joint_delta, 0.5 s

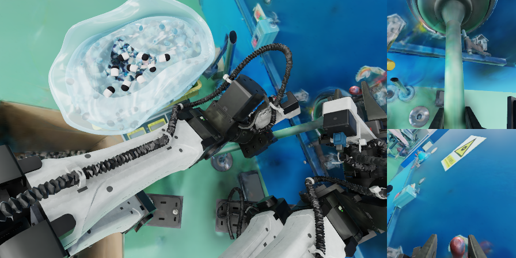R joints -58 37 11 36 -61 -42, 235 -252 771, 99 5 9, -4 -63 78, 32. L joints -45 81 39 -2 29 6, 194 -162 623, 10 -79 -60, -91 -31 26, 21. Camera 52 -2 1071, 32 6 -95, 7 -100 -4

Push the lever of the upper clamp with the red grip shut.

R501518494536515507492 L500511506500507495479
